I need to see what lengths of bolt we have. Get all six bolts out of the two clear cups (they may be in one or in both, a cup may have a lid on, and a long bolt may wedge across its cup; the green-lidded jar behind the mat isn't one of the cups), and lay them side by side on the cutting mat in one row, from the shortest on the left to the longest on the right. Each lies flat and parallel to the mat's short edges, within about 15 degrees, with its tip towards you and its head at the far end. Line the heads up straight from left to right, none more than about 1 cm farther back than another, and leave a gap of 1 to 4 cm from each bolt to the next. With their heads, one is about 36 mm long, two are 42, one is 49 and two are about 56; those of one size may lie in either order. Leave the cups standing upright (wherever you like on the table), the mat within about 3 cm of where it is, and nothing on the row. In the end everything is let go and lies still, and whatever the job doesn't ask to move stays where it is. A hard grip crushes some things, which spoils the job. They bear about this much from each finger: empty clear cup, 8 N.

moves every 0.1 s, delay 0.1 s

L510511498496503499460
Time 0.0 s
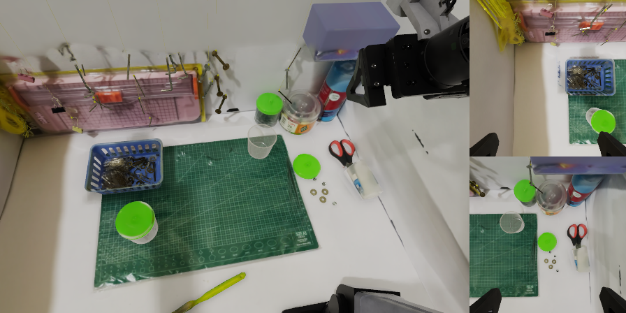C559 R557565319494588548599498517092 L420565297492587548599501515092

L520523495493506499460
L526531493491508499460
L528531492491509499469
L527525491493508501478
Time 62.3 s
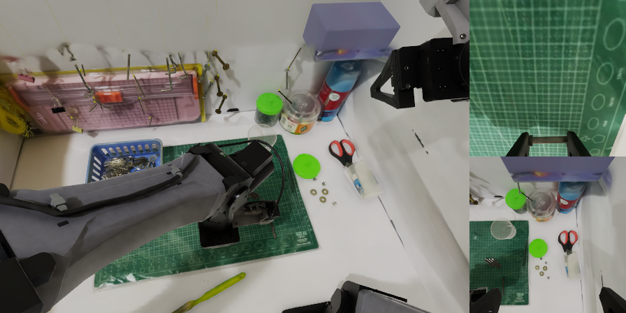C559 R566565320491584554599500517092 L500637287500600501517501401036

L500503500
hold
hold
hold
L501498501500500500517
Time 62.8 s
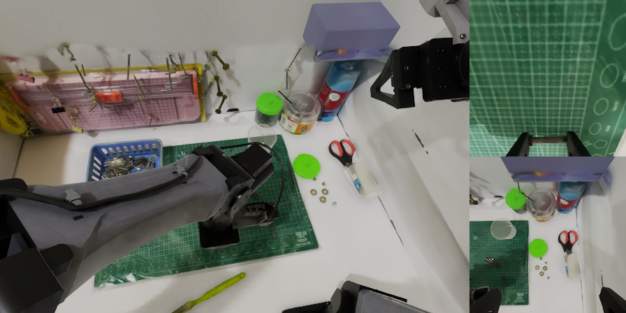C559 R566565320491584554599500517092 L499638287499600500517500401036

L502495502500500500517
L502491503500500500513
L503486503
L503480503
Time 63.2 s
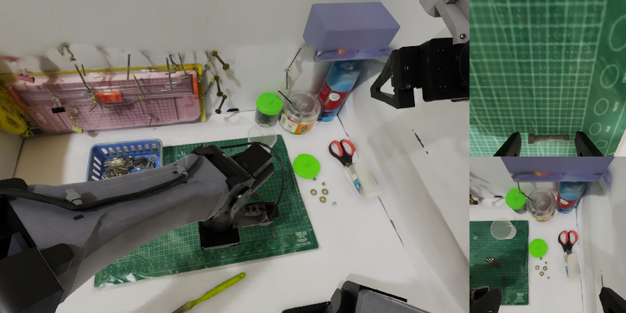C559 R566565320491584554599500517092 L500638288500600501517501401051

L500476501
L501477502499494500500
L502478505499488498500
L505481509500481495500
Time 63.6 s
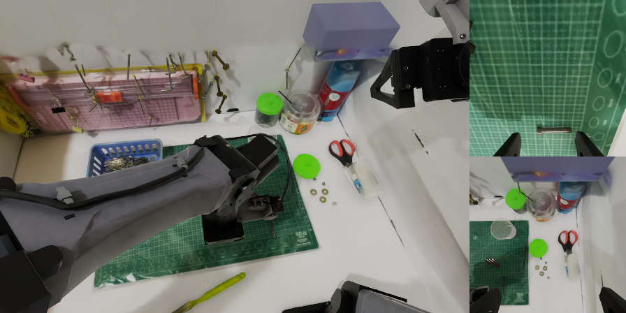C559 R566565320491584554599500517092 L501634289501600501518501402051

L508485512501477493500
L509487513501474492500
L512488517502473491500
L515488521504472490500
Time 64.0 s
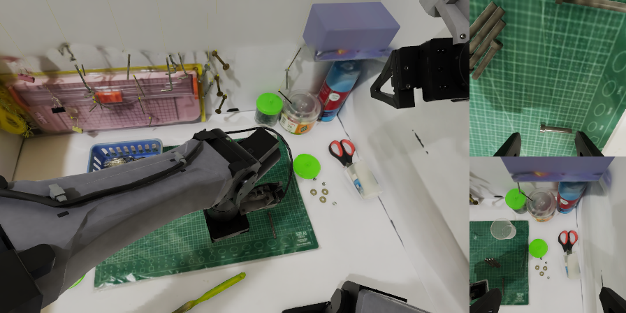C559 R566565320491584554599500517092 L503632291503600502538501407051

L517489523505472489500
L518490524506472489500
L518491524506472490500
L518491526507472490500
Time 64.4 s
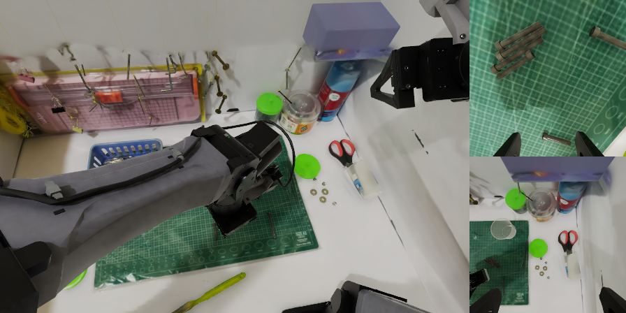C559 R566565320491584554599500517092 L505632294508599507556501417051

L518491527508472490500
L516491526509473491500
L515491525509475493500
L513491524508478494500
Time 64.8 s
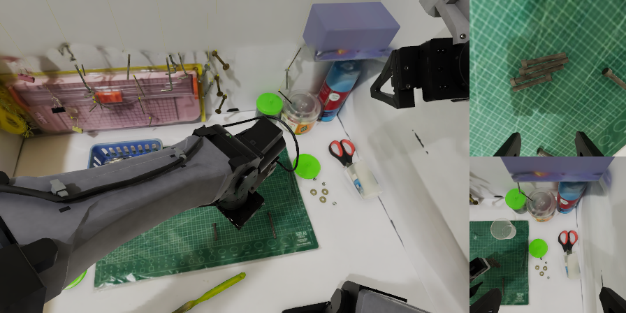C559 R566565320491584554599500517092 L509631299512598514576500435051

L511492520507484495500
L511491519507485496500
L511490519508486496500
L512490520508485496500
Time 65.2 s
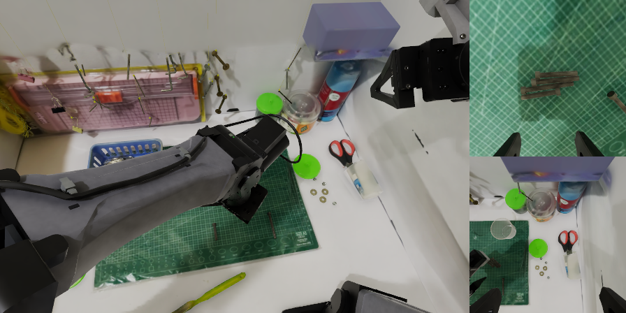C559 R566565320491584554599500517092 L511631301512598518584500446051

L511490519508485496500
L509491518507488496500
L507491515507492497500
L506491514506495497500
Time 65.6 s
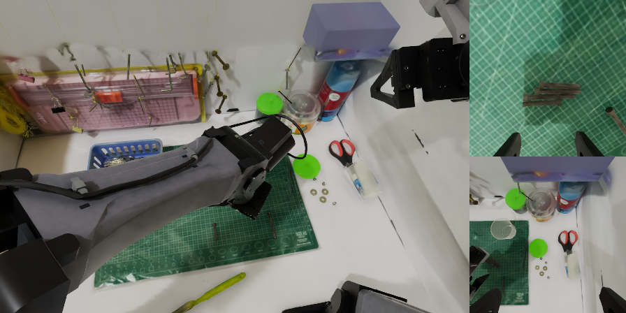C559 R566565320491584554599500517092 L512631303511597522589500454051

L506491512506496498500
L506491511505497498500
L506491511505497498500
L505492510504498498500
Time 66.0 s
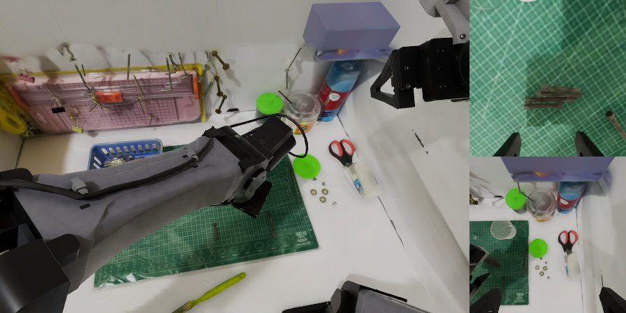C559 R566565320491584554599500517092 L513631305512596524590500456051

L504494507503498499500
L502497504
hold
hold
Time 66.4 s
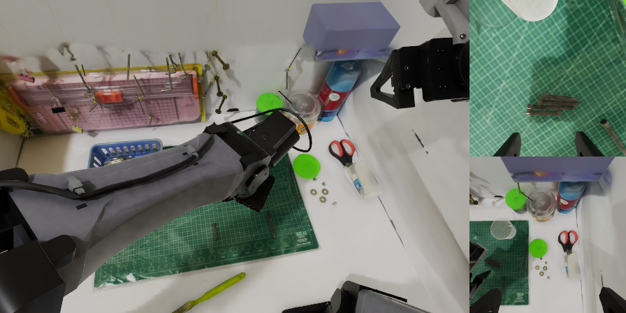C559 R566565320491584554599500517092 L514629307512596527590500457051

L499502499
hold
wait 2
L503507502500501500531
L506513505500502500531
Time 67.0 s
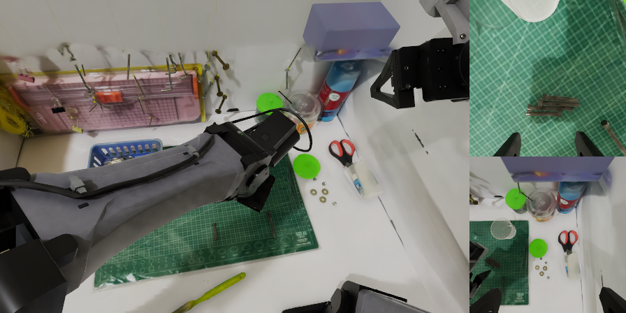C559 R566565320491584554599500517092 L514629307512596527590501457058

L508516507500503500517
L507514506
L506509505501502498500
L505506504502502498500
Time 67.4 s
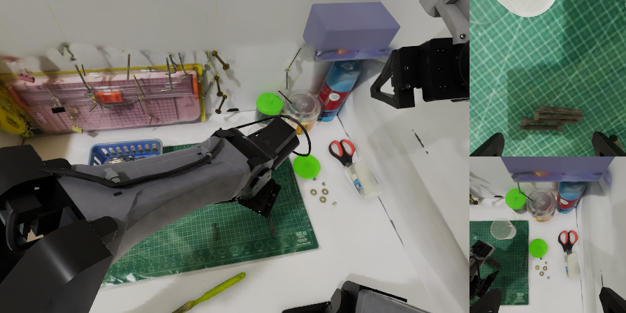C559 R566565320491584554599500517092 L515635308511596526590501457082

L503505502
L500509500
L498512498
L497515497
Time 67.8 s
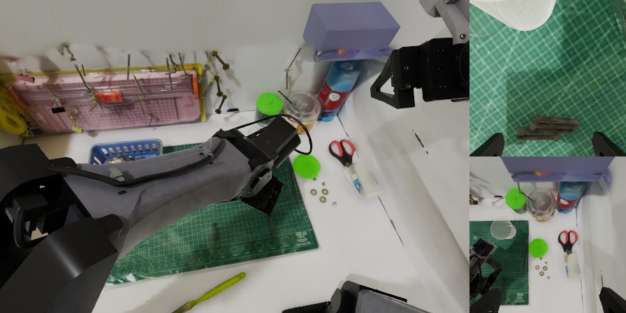C559 R566565320491584554599500517092 L517635310513595528590500457082

L496515495498502501500
L494514494498502502500
L494511494498502502500
L494510494498502502500
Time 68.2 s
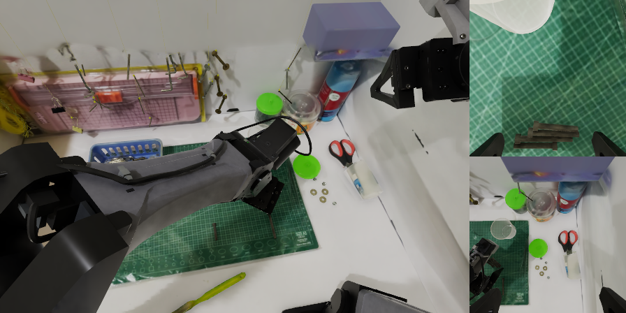C559 R566565320491584554599500517092 L517636310514595529590500457082

L494510494498502502500
L494510493498502502500
L494508494498502502500
L497505496
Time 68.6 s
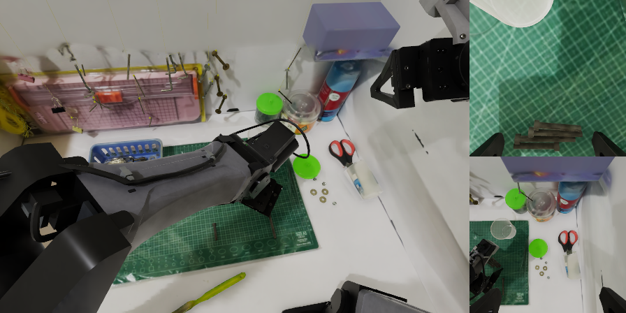C559 R566565320491584554599500517092 L516638309513595527590501456082

hold
hold
hold
L500502499499500500463
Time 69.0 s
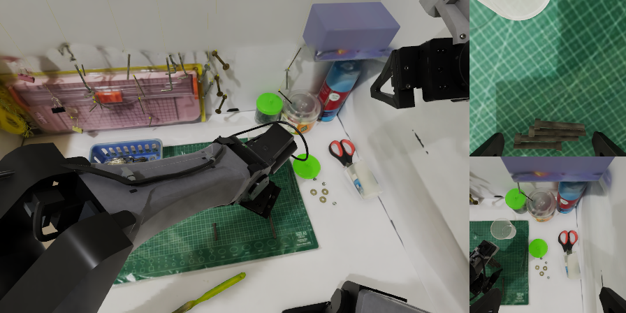C559 R566565320491584554599500517092 L516639309513595527589501455082

L500504499499500499463
L500504499499500499479
L499504499499499500491
L499503498499499500491
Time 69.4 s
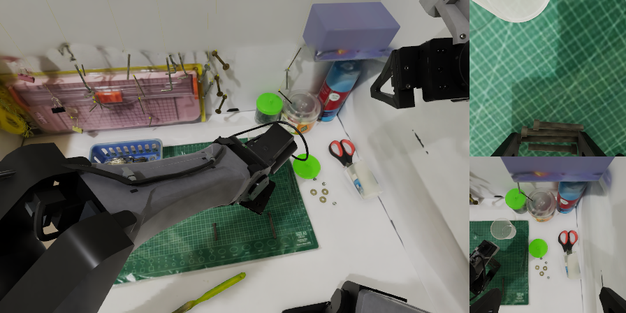C559 R566565320491584554599500517092 L516639309513595528589501455054

L498504498499499500491
L498504498
L498504498
L498503498
L498504497
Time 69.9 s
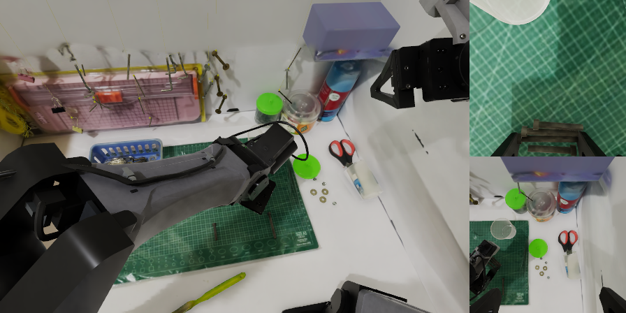C559 R566565320491584554599500517092 L516639309514595528589501455054

L497504497
L498503497
L497503498
L497503497
L497503497
L498499498
L499494499
L499483499
L499471499
L500472500
L502472501
L504474503
L505475505
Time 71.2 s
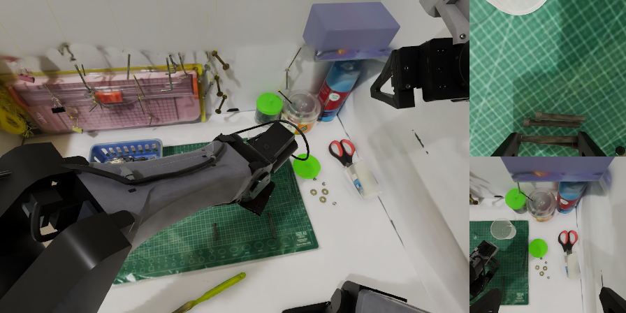C559 R566565320491584554599500517092 L515638308511596525589502455054

L506474506502500497490
L507474507503500497490
L506477506503500497490
L503483503502500498490
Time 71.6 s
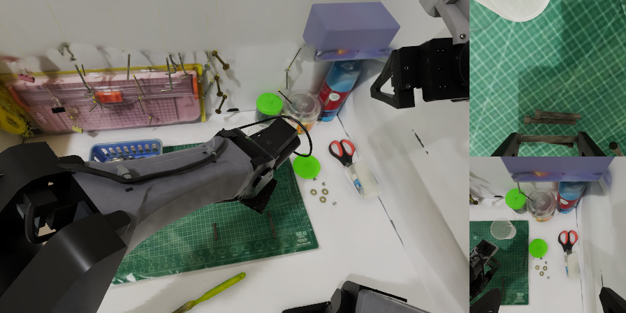C559 R566565320491584554599500517092 L516635309511596525589501455054

L500488501
L501492501
L501496501
hold
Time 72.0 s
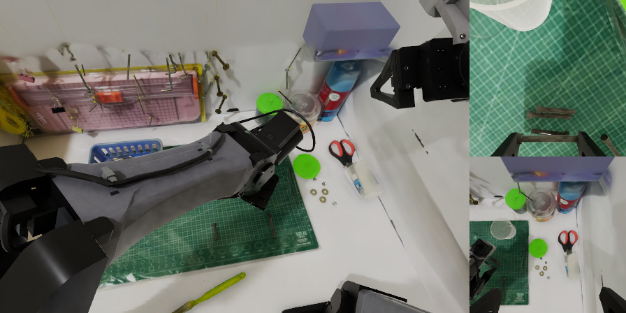C559 R566565320491584554599500517092 L516632309512596526589501455054

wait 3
L507500495500508499490
L513500490500515499490
L517501485500522500490
L520501482501526500490
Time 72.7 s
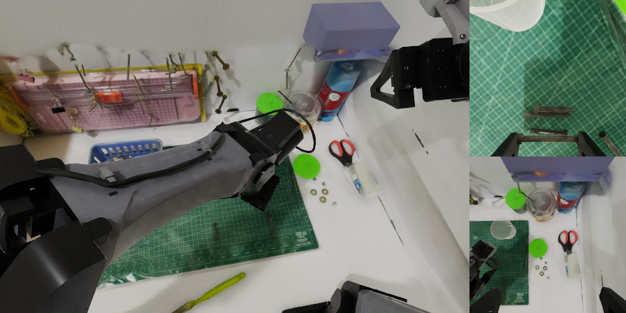C559 R566565320491584554599500517092 L518632308514596525585501448054

L522501480501529499490
L522502480501529499490
L522502481501529499490
L522503481501529499490
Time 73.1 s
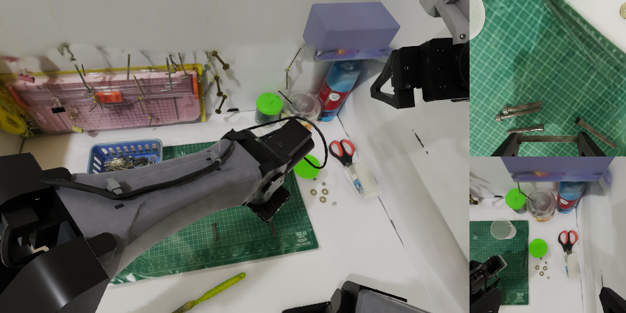C559 R566565320491584554599500517092 L523632303519596520572501430054

L523503482501529499490
L523503482501529499490
L524504482500529499490
L523507481499530500490
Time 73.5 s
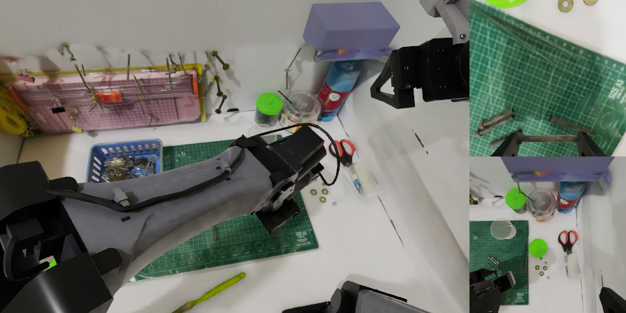C559 R566565320491584554599500517092 L530630297526595516548501412054

L515510484498522501490
L511519484497520502490
L507526483497518504490
L507528484496516504490
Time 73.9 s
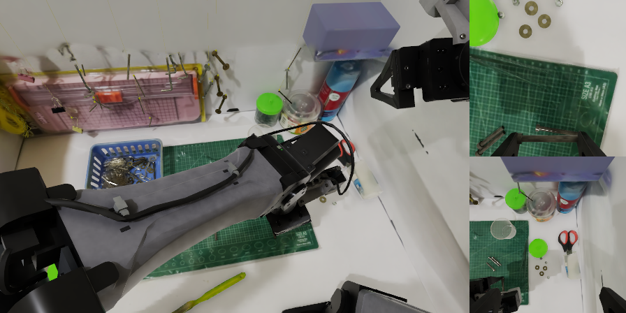C559 R566565320491584554599500517092 L534627295531594512531502405054

L506530486496512504490
L504530490496509504490
L503530492497507503490
L503530493497506503490
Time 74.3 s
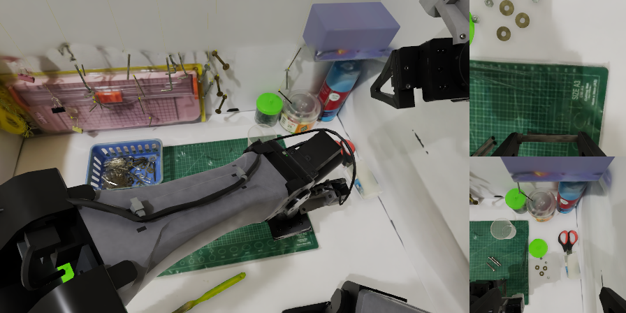C559 R566565320491584554599500517092 L535630293531595509523502403054

L504531493497506502490
L504532493497505502490
L503530493497505502490
L502528493497504502490
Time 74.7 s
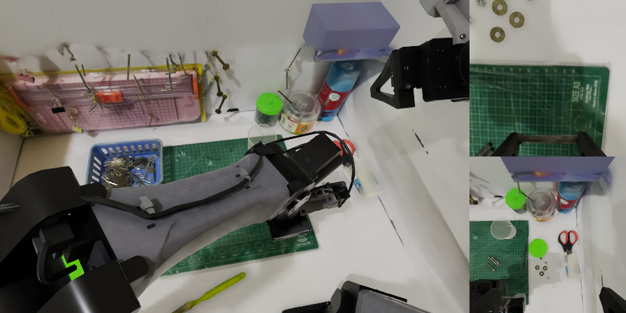C559 R566565320491584554599500517092 L536631293531595508521502402054

L501527492497503502490
L501527492497503503490
L500528492496503503490
L499528492496503503490
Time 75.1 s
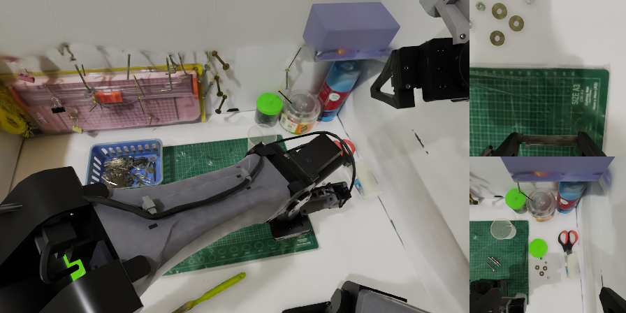C559 R566565320491584554599500517092 L536632293531595508520502402054

L498524493497502503490
L498516495498502502490
L500505497
hold
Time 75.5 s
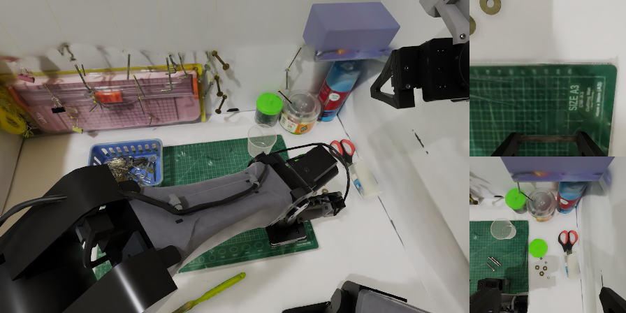C559 R566565320491584554599500517092 L536638291529596505517500402054

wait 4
L500499501
L501498503
L502499504
L503500506
L503499506
L503499506
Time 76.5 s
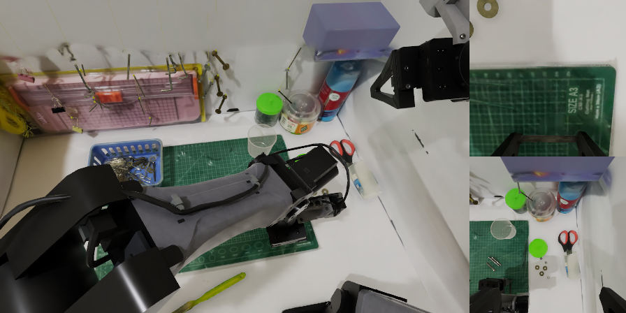C559 R566565320491584554599500517092 L536638291529596505517500401054

L502499505
L502499505
L502499505
L502499505
L501499504
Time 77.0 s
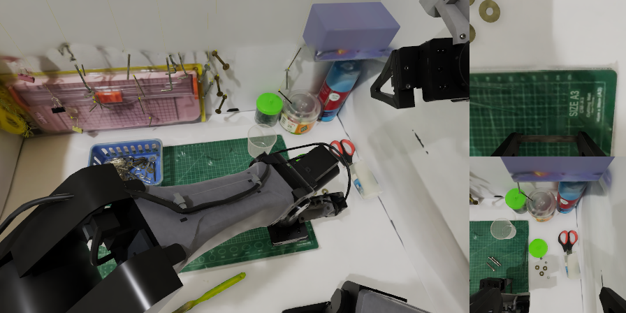C559 R566565320491584554599500517092 L537638292530595505516500401054

L499499501
hold
L499498500
L499498500
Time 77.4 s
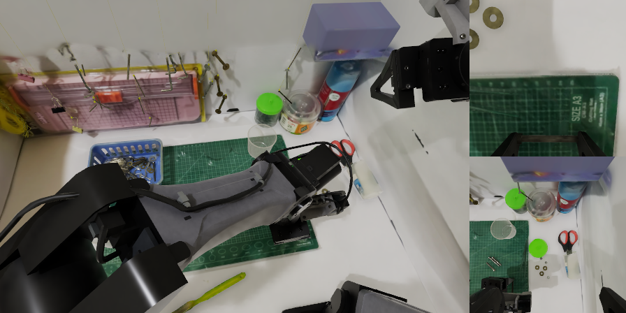C559 R566565320491584554599500517092 L538638292530595505516500401054

L499499500
hold
hold
hold
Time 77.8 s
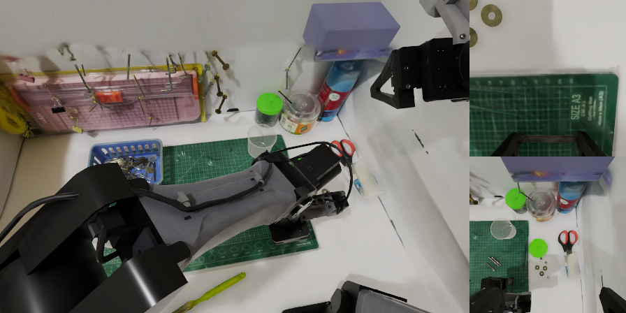C559 R566565320491584554599500517092 L538638292529596505516500401054

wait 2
L501496501500499500519
L501494502500499500519
L502490503500499500513
L502488502
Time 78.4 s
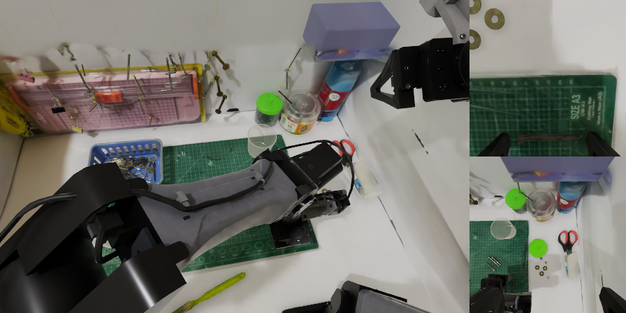C559 R566565320491584554599500517092 L538637292529595505516500401072

L500485501
L499483500
L492483503500493500500
L487483507500487500500
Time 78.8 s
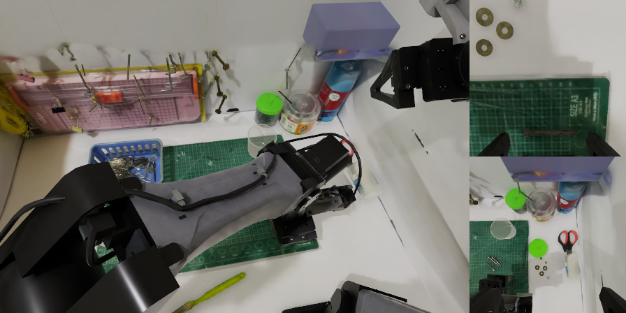C559 R566565320491584554599500517092 L539634293529596505517500401072

L481485511500481500500
L477484515501476499500
L474484516503474499500
L473485515504473500500
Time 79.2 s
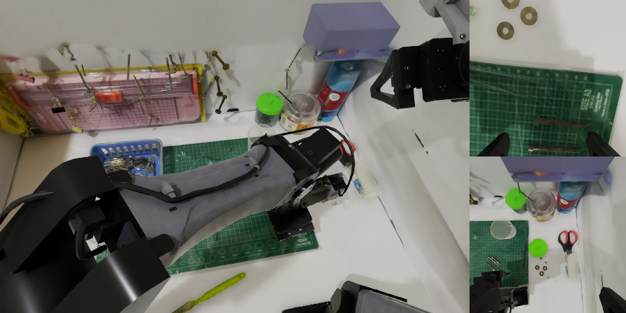C559 R566565320491584554599500517092 L535633295528596506531497405072

L473486516504472500500
L475487518505471499500
L474487520505471499500
L475486521506471499500
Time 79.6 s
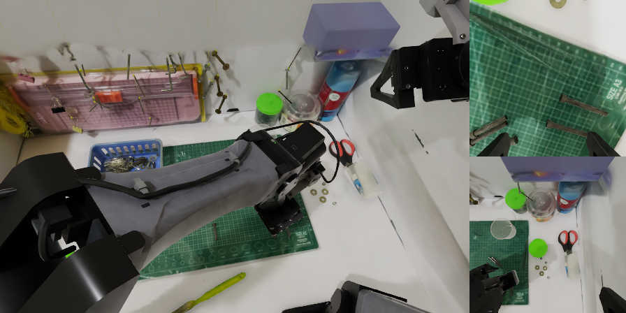C559 R566565320491584554599500517092 L527633299522597511557497418072

L483486517506478498500
L484486515506480498500
L485487514506481498500
L484487514507481498500
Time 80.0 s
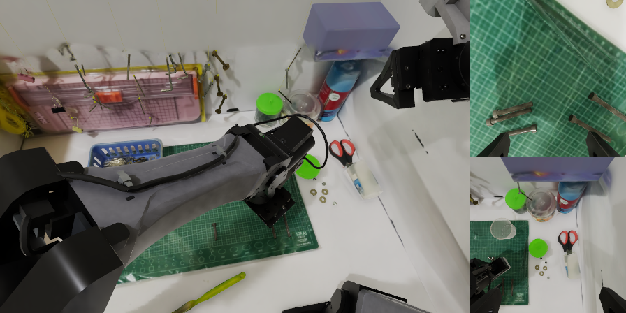C559 R566565320491584554599500517092 L522632302519597515571497430072

L487486512507485498500
L488486512507487498500
L490486512507488498500
L489486512507488499500
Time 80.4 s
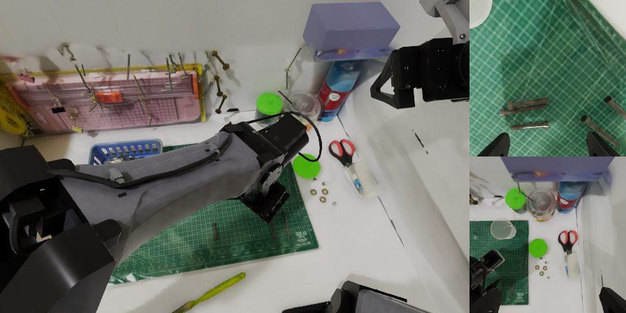C559 R566565320491584554599500517092 L520632304517597517579497438072

L488486512507487499500
L487486512507487499500
L489486510507489499500
L491486508507492499500
